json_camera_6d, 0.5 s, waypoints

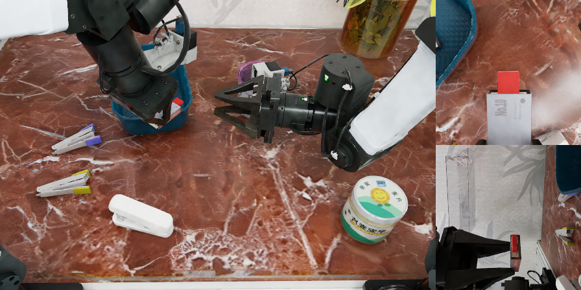R 8 -68 602, -99 -13 10, -1 66 75, 34. L -97 -50 579, 18 43 88, 78 49 -40, 30. Camera 571, 2 -65 -76
{"right": {"position": [0.008, -0.068, 0.602], "rotation": [0.160, -0.740, 0.653, -0.013, 0.660, 0.751], "gripper": 0.034}, "left": {"position": [-0.097, -0.050, 0.579], "rotation": [0.605, -0.756, 0.248, 0.776, 0.490, -0.398], "gripper": 0.030}}

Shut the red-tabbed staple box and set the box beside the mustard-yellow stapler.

{"right": {"position": [-0.035, -0.037, 0.566], "rotation": [0.386, -0.686, 0.617, -0.015, 0.664, 0.748], "gripper": 0.012}, "left": {"position": [-0.098, -0.052, 0.571], "rotation": [0.421, -0.849, 0.319, 0.899, 0.344, -0.273], "gripper": 0.028}}
